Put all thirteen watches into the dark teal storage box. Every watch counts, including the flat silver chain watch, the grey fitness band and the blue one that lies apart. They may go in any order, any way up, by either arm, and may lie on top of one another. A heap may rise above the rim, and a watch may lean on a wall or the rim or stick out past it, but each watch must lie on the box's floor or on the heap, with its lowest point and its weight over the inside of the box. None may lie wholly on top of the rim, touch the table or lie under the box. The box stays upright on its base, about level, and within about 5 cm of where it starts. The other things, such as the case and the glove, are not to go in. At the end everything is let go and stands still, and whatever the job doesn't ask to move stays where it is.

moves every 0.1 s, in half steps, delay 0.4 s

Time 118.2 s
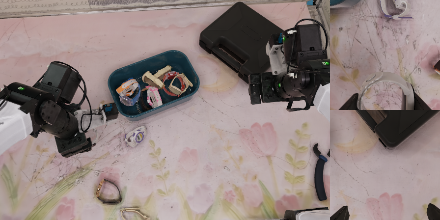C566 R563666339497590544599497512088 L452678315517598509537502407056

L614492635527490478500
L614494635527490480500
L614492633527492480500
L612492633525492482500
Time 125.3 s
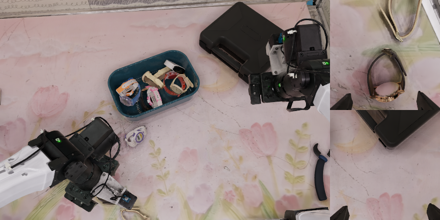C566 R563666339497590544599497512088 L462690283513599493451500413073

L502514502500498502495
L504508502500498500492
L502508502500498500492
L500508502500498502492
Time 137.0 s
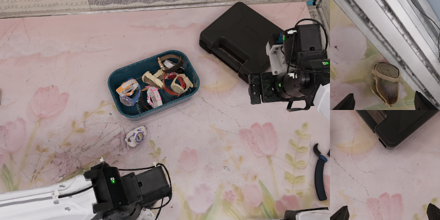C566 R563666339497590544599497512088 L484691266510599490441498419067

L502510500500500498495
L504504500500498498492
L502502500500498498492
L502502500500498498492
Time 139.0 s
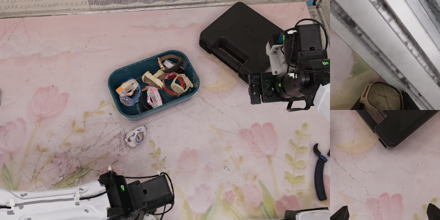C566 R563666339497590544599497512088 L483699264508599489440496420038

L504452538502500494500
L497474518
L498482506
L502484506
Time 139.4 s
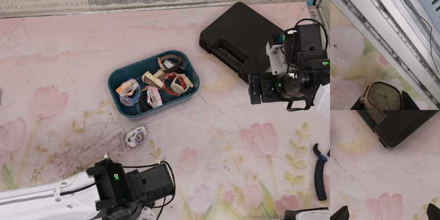C566 R563666339497590544599497512088 L483686266507599489440495420038

L504484508
L506484508
L506484508
L504490506
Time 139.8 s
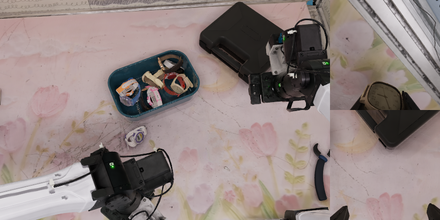C566 R563666339497590544599497512088 L483682269508599489440496420038

L500494502
hold
hold
hold
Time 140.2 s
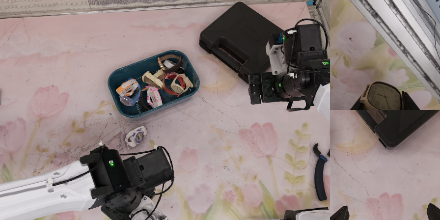C566 R563666339497590544599497512088 L484680270509599489440497420038

hold
L503494520502492498500
L502490538502486498500
L505484576504478498500
L508482603504474500500
L508488629502470502500
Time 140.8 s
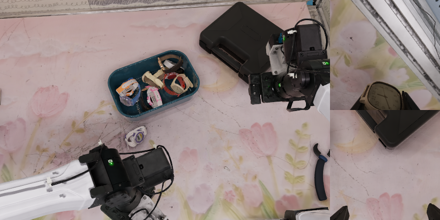C566 R563666339497590544599497512088 L484680270509599489440497420038

L505496641502470504500
L501502646500468506500
L503506644500468504500
L503512644500468504500
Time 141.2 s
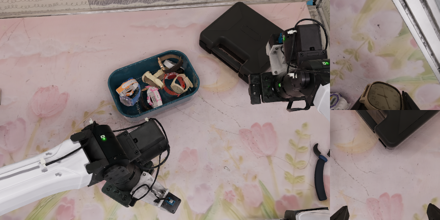C566 R563666339497590544599497512088 L485675284514599494451501413038

L503518642498468504500
L503520642498468504500
L503522640496468502500
L502528624496470502500
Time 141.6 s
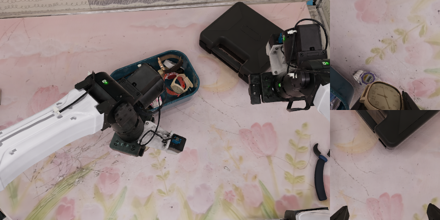C566 R563666339497590544599497512088 L487672309517599499470504405037

L501534608494472502500
L501552576490480503500
L501566554490486505500
L501570524488492505500
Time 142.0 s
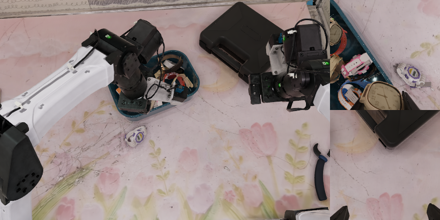C566 R563666339497590544599497512088 L488672336519598504486507401037

L502568508490494505500
L502550500494496504514
L504538500496496502513
L502538498494496504508
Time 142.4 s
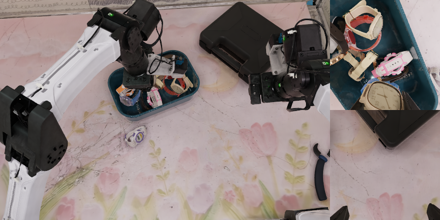C566 R563666339497590544599497512088 L488675350519598506496507400037

L502534498494496504500
L502532498494498502500
L502532500
L502532498496498502500
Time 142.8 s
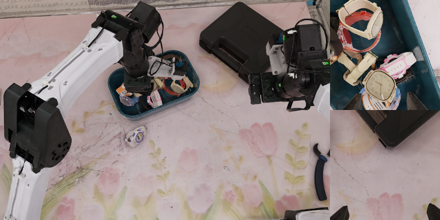C566 R563666339497590544599497512088 L488679351518598505496505400050

L500528498
L500518498
L500506500
hold
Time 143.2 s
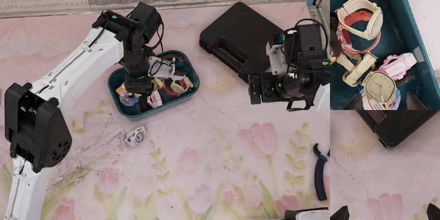C566 R563666339497590544599497512088 L488680351518598504497505400050

hold
hold
L502480502502500500500
L504462504506500496500
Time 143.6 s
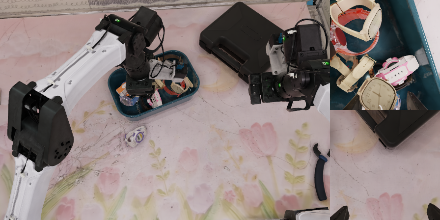C566 R563666339497590544599497512088 L488683351517598503498503400050

L500424500515492491500
L496390492519484487500
L478392439517460485505
L464402396515442483505
L454444363511422481509
L468474370513410477506
L480512401518402471509
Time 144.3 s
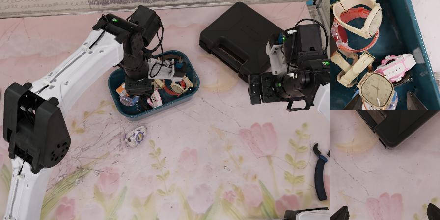C566 R563666339497590544599497512088 L487679349519598505503504400051

L486532427522398465506
L496526468524406463506
L508512498526414462500
L520484529526440468500
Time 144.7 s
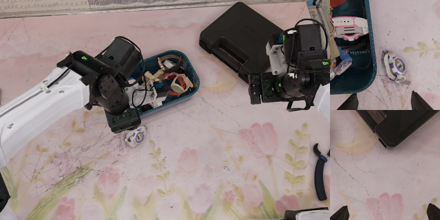C566 R563666339497590544599497512088 L477675323519598510537502407061

L522470537526462476500
L520462535521480483500
L514464527519490489500
L509468519514494493500
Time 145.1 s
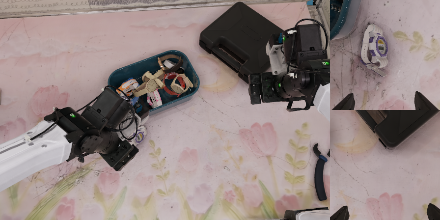C566 R563666339497590544599497512088 L473685310522595521572498430067

L507470514514496495500
L505476512512498497500
L504484508508500498500
L500496504
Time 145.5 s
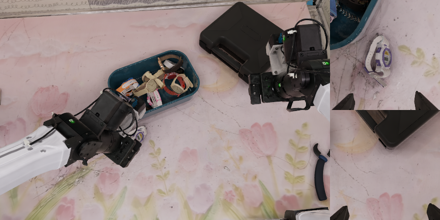C566 R563666339497590544599497512088 L475685313525593528579496439067

hold
hold
hold
hold
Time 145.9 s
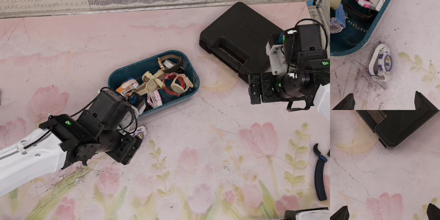C566 R563666339497590544599497512088 L476681314527590533580498440067

L509510519504504496500
L518520537508506493500
L523548547508510494496
L525580548504510498500
L518590535498508500500
L515584525496506502500
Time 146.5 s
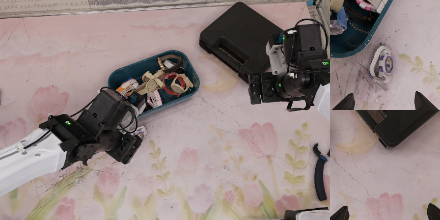C566 R563666339497590544599497512088 L477681316528589535580499440067

L509560517494504500500
L505548510494504502500
L500532504494502500495
L498522502496502500495
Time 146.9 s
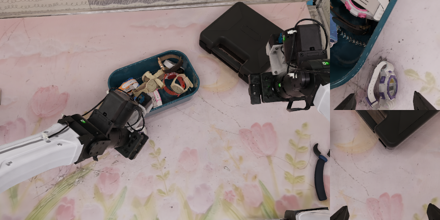C566 R563666339497590544599497512088 L479692321528589535578500437064

L498514502496502500492
L496516500494502500492
L494516500494500500492
L494516500494500500492
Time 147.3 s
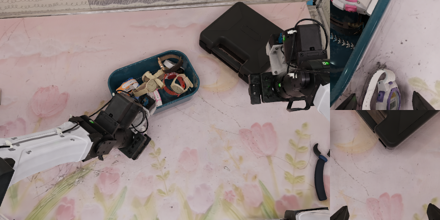C566 R563666339497590544599497512088 L481697322528590534577500436061

L496516498494500502492
L498512496496502502492
L500506498498502500492
L500506496498502500492
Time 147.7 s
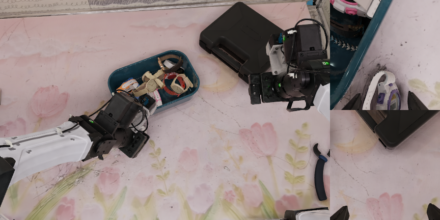C566 R563666339497590544599497512088 L481697322529590534577500436050

L500506496498500500492
L500506496498500502495
L500506496498500502495
L489492477492500506506
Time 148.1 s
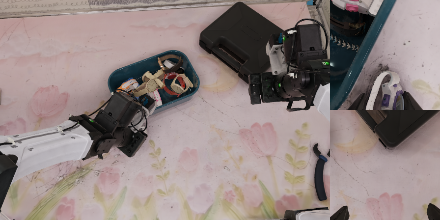C566 R563666339497590544599497512088 L480698323529590533577499436042

L481480457485500511500
L480440459485500511500
L482400465487500509500
L502380492502498498500
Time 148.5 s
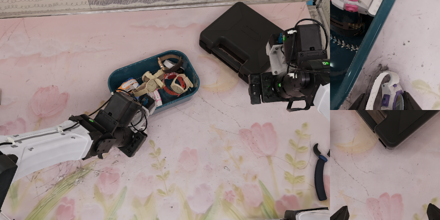C566 R563666339497590544599497512088 L480698323529590533576499435041

L521374519515498489500
L517412515515498491500
L510446507508498494500
L504464500506498496500
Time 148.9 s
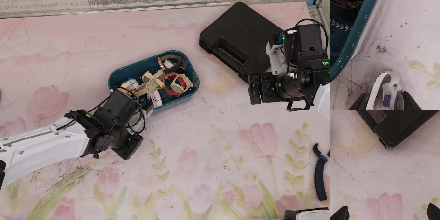C566 R563666339497590544599497512088 L478693319524594526576498435041

L504464500506498496500
L508462504508498494500
L508462504508498494500
L507462508510498495500
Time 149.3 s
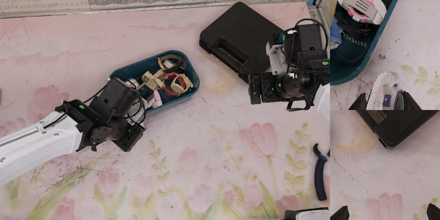C566 R563666339497590544599497512088 L479684320526592529576498435041

L506470508508498494500
L504484508506498498500
L500498504
hold
